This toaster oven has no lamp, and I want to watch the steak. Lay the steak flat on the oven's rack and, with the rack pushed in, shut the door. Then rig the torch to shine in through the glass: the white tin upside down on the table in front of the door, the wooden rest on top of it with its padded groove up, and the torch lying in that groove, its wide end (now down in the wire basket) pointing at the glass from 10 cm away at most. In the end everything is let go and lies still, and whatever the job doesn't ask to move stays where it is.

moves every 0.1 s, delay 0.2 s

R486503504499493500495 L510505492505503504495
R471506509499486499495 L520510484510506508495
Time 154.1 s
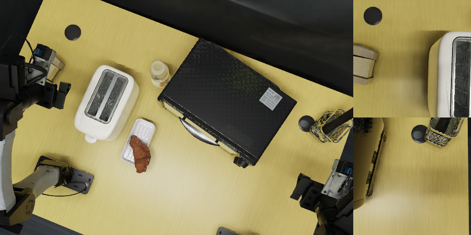C584 R590732230517588544593501463092 L416730299520587544592498461092

R470506509499485499500 L518507481511505509500
R468504509500484498494 L515503480514502510495
R465501511501482497494 L516505483516501512495
R471499509501485497500 L510506487512499510500
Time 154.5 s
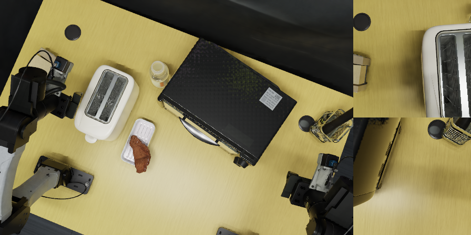C584 R581736234509590542597501476085 L425734293520584550587508451086

R473503510500485497494 L507505489513497511495
R471507513499484498494 L510505489515498511495
R474508513498485498500 L510503490514499509500
R472508514498484498494 L509504489516498509495
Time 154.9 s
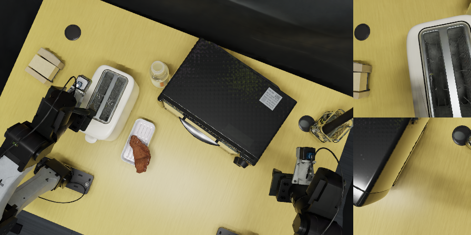C584 R572738237503591542600501491079 L432739287516582556581521445080

R468509515498482499494 L513505487519499509495
R472507512499484499500 L510503489517498507500
R473504513500485499495 L508504490517497505494
R471500514501484499495 L510506488518498505494
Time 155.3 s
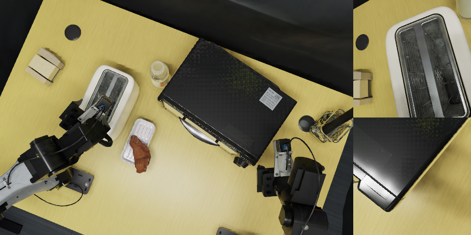C584 R561741242496592539599500511072 L441745279512576564571539441075

R468498515502483499500 L513511484517500506500
R468496516503483500494 L512512483518500506495
R468494517504483500494 L511513482518501505495
R467493517504482500500 L513513480518501503500
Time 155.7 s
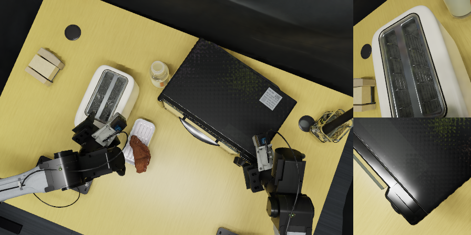C584 R552744245491593535596500527065 L446751271510568573562553442067

R465495517503482501494 L513513479518502500495
R464495517503482501494 L513513477517502498495
R465495517503482501500 L512512477516503496500
R465496516503482501494 L513513476515503493495
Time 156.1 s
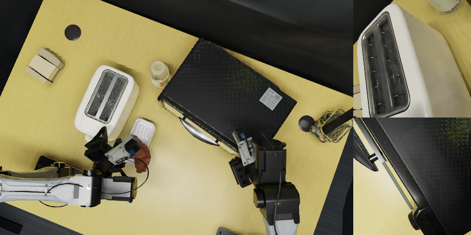C584 R544745249486594532591499541059 L450759262510560579553564445062

R464496516502482502494 L513514474514504492495
R464496515502482502500 L513515474512505492500
R464497515502481502495 L513516473511505491500
R464497512501481502495 L513516472511506491500
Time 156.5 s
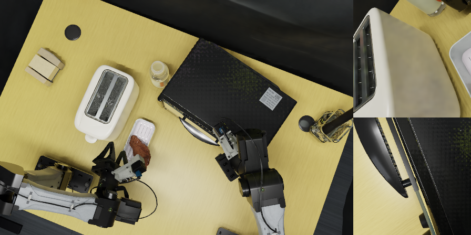C584 R532748254481595526582500558052 L454768251515549586546573450056

R465497511501481502500 L513517472510506492500
R466497511501482502494 L514517471509506491492
R468497511501483502494 L516516469507506491492
R471496511502484502500 L518513469505506490500
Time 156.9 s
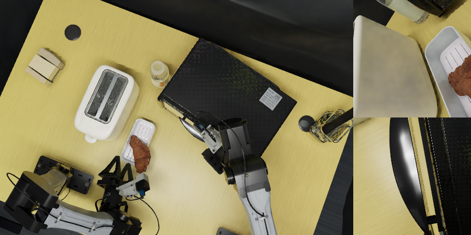C584 R523750257477595521571502571045 L456776241522540589543578454052

R476496509502487502500 L518508473503505490500
R483494506502491502500 L516506477502505491495
R489492503503494503500 L513506480503505493495
R491491502503496503500 L512506482503505494500
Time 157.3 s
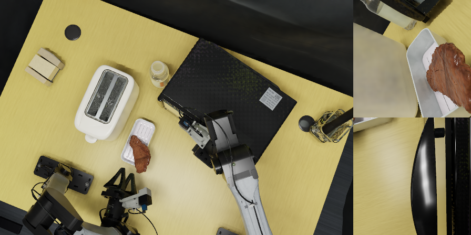C584 R517752260476596517562502579042 L459782233527534590543579457046

R492491502503496503500 L511505484503504494500
R492491502503497503500 L511503486502504494500
R492491502503497503500 L511501487501504495500
R493492502502498502500 L510501488501504495500
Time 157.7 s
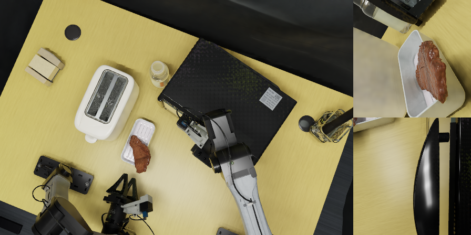C584 R516751260475595517561502580042 L460786229530531590543580458044

R496495502 L510501488501504496500
R498498501 L510502488502504496500
R500502500 L510501489502504496500
R500502500 L509499491501504496500
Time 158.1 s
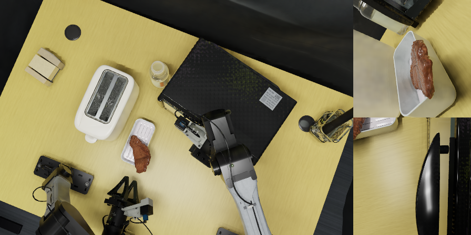C584 R515749261473594519559501581042 L460787228531530590543580458044

L508497493500503496500
L508496493500503497500
L508496494500503497500
L508496494500503497500
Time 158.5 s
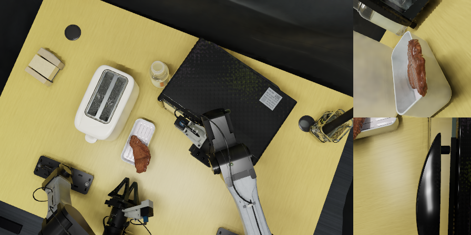C584 R515749261473595518559502581042 L460788227532529590543580459044

L507497495501503497500
L505497497
L503499498
hold
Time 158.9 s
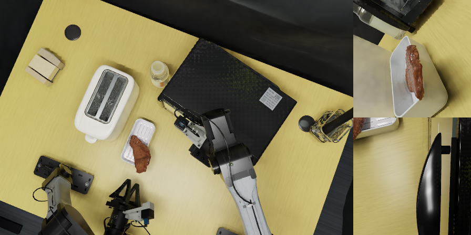C584 R515749261473595518559502581042 L462787225535528589544579458044

hold
hold
hold
hold
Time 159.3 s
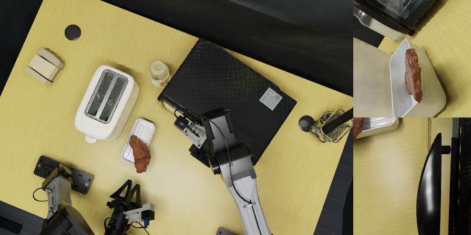C584 R515749261473595518559502581042 L463787225536527589544579458044

R504505502505500497500 L503502514
R507508504511501493500 L508503528499501499500
R509514500509501493500 L508503534
R511511494506502493500 L507497534503502504500
R511507495504502496500 L506496525504503505500
R509508495503501497500 L504496523505503506500
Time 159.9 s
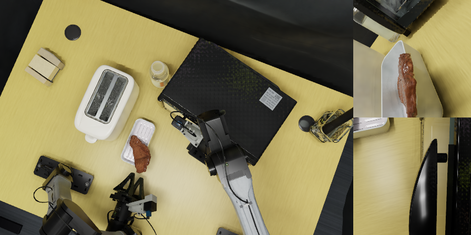C584 R514754263476594524558494581042 L465791231536529588549575455044

R507510495502501498500 L503497520504502505500
R507510495 L502496519504501504500
R507508494 L501496517503501504500
R507508494 L500496516503501504500
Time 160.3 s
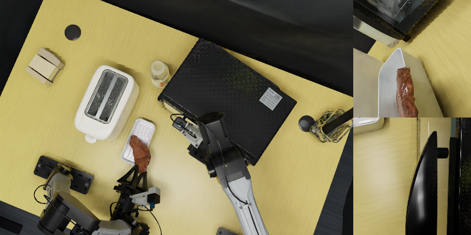C584 R515757263477594526559491581042 L468792237537529588547576455044

R507508497499501498482 L499494512503501504500
R508509500498501498482 L497494509503501504500
R507508502498501498492 L497495507
R506508500 L497495507
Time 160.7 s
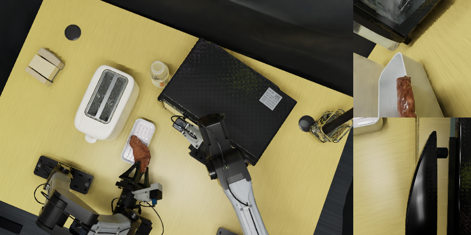C584 R515757263478593529559489580026 L469792239537528588544578456044

R505508500 L497495507
R504505500 L497495507500499499460
R504504500 L498496505500499499460
R504504500 L499498503500500500480
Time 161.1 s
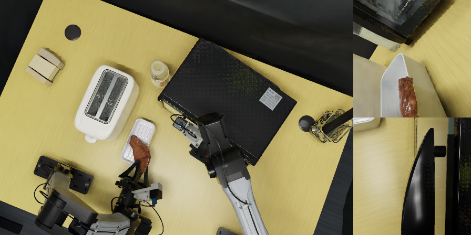C584 R515758263479594527559490580025 L469792240537528588544579457032

R504504500 L498501501499500500492
R504504500 L498500501500500501493
R503503500 L499500500500499501493
R503502499 L501502498
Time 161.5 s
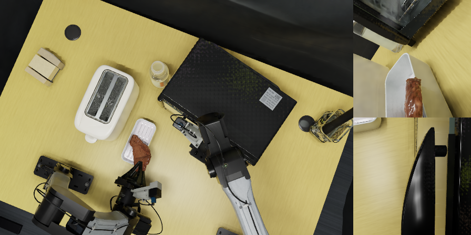C584 R516758264479594527558490581025 L468791241538527588544579457008

R502502499 L503503495499500501493
R501502499 L505504493
R501502499 L505504493
R501502499 L505504494
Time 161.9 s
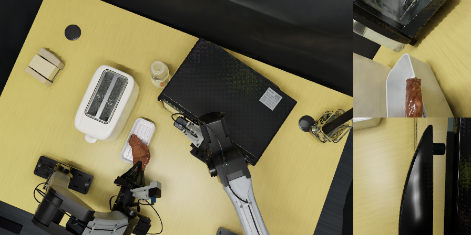C584 R516759264479594527559491580025 L468791241537527589543579457008

R501502499 L504504495
L504504495
L504504494
L504504494
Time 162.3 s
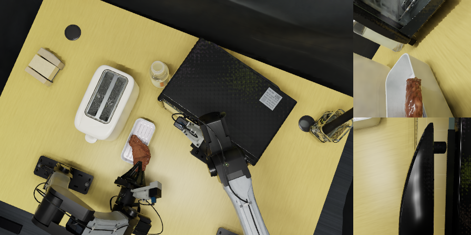C584 R516759263479594526559491580025 L468790241537528589543579457008

L503504496
L502504496
L501504497
L501504497
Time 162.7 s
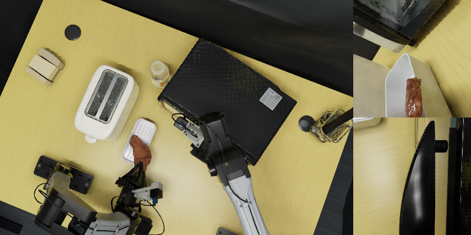C584 R516759263479594526559491580025 L469791241537527589543580458008

L500503498
L499503499
L499503499
L498503500
L498503500
R500499500500500500474 L504488497
R500499500500500500474 L509474495498500499493
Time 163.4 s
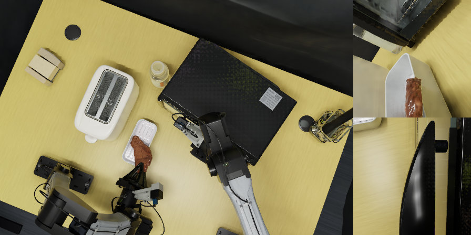C584 R516759263479594526559491580025 L469791240538527589543580458008

R500499500500500500477 L512468494498500497493
R500499500500500500477 L511456497499501496493
R500499500500500500477 L510448498500502497493
L508455500501502497493
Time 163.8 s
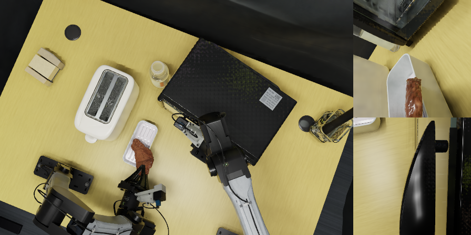C584 R516759263479594526559491580024 L472786238535532588543578455008

L500455500498505499493
L491454500496507502493
L489454501496507502493
R494500489503499499490 L485455502495508503493
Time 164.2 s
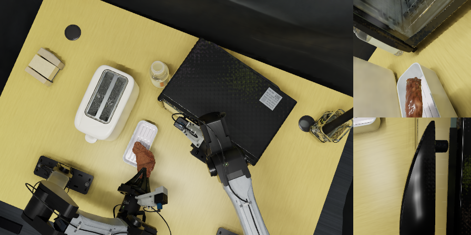C584 R516759263479594526559491580024 L472775236536538585544573448008

R487502478505499498490 L481457504493508505493
R487502476505499497490 L483462504494507505493
R485505472508500493490 L483460504493507504493
R483508468511500491490 L480461505492508505493
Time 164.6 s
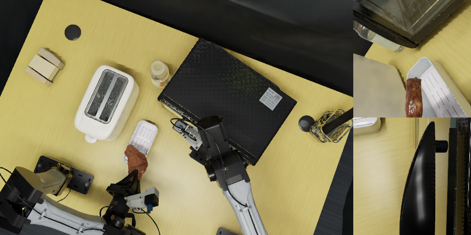C584 R515760261480593531558486580024 L466764235539550577539567437008

R485507471509500492490 L482466505494507504493
R485510471510500492490 L481463508492507503493
R483512469512499491490 L479462510492507504493
R486511472510499492490 L482467511494506503493
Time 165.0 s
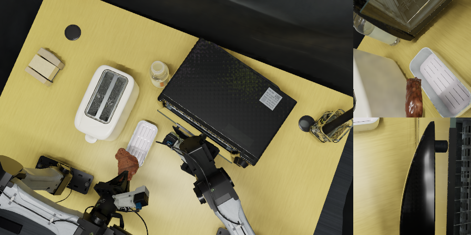C584 R511761256489590542557471577024 L461755235540560569533561428008

R486514472511500491490 L484465514494509503493
R484517470514499490490 L484466516495512505493
R483525468516499487490 L491468520498517505493
R484531469516499485490 L498472522501521504493
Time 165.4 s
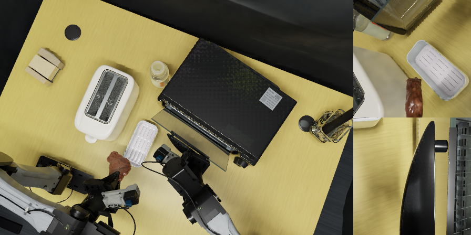C584 R506765249500582558552451570023 L456745236542572555525549417008

R489524476509499489490 L500483518505517505493
R490526478510499489490 L505497519511519507493
R489530477513499487490 L512507522514520507493
R489536475516499484490 L514515528519521507493
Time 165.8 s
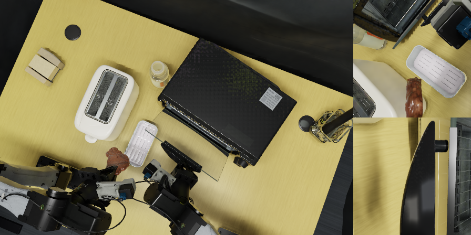C584 R502771243509571570545434560023 L458740239551574544512544411008

R490537476518499484490 L514519528522522509493
R490535481518499485490 L516520527523522508493
R490533485518500486490 L517521527523521507493
R493523490511500490490 L517526525522519508493
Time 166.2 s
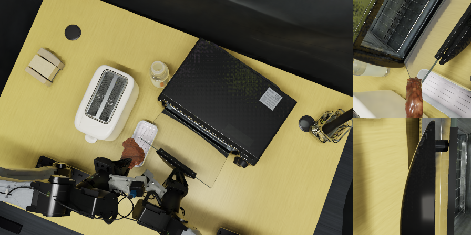C584 R499779238518555582535419546023 L466744245559569542500553415008

R496514494506499494490 L516529522521518509493
R497506496502498498490 L511526518518514510493
R498505496 L513528519518514509493
R498505496 L517527521518514505493
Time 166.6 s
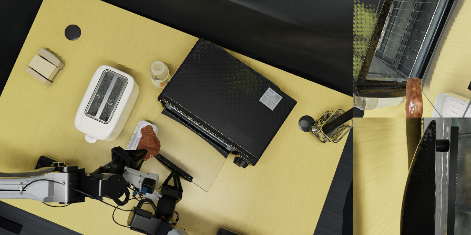C584 R497785235523543587528411536023 L476750251567562541485565426008

R498505496 L519530523520515505493
R498504497 L519534522520516506493
R498503497 L520535522520516506493
R498502497 L520534521520516505493
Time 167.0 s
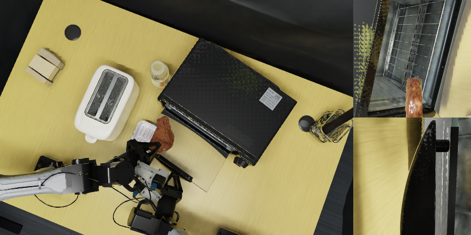C584 R497786235523542588527410535023 L487758257576552539477577440008

R498502497 L520534520520516505493
R499502498 L520534519520516505493
R499502498 L521533519519516504493
R499501498 L522532519519516503493
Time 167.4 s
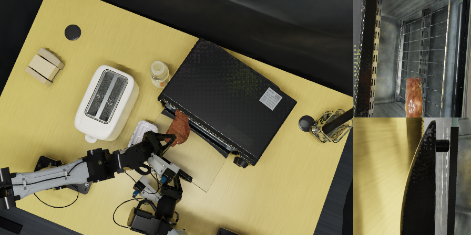C584 R497786235523541588527410535023 L498767263583544534472586458008

R499501498 L524526519519515502493
R499501498 L526522520519514501493
R499501498 L520510517516511500493
R499501498 L525504518514508498493
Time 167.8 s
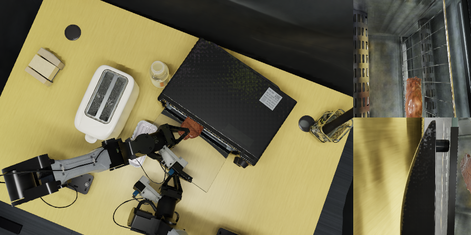C584 R497786235523541588527410535023 L506776267588538527468591474008

R499501498 L529502519513507497493
R499501498 L527505519511504498493
R499501498 L522507517509502500493
R499501498 L521501515507500500493
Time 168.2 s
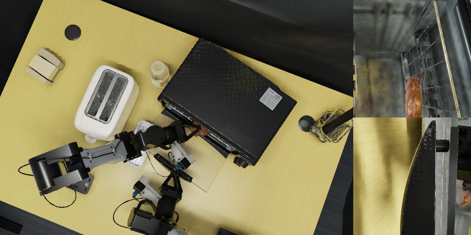C584 R497786235523541588527410535023 L517783271592535519467594487008

R499501498 L520501514506498500493
R499501498 L517501513505498500493
R499501498 L510501512504497501493
R499501498 L508501511504497501493
